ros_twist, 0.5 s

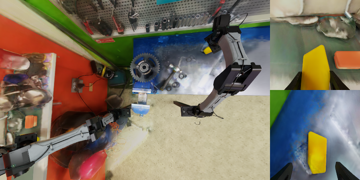R 465 -437 66, 16 -40 -90, -92 -38 1, 76. L -46 634 438, 5 82 -57, 100 -5 1, 49. Camera 150 -11 826, 5 19 -98, -6 -98 -20

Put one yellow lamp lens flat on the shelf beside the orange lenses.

right_twist: {linear: {x: 0.000, y: 0.000, z: -0.001}, angular: {x: -0.01, y: 0.01, z: 0.00}}
right_gripper: {position: 0.077}
left_twist: {linear: {x: 0.000, y: 0.000, z: -0.002}, angular: {x: 0.00, y: 0.00, z: 0.01}}
left_gripper: {position: 0.036}
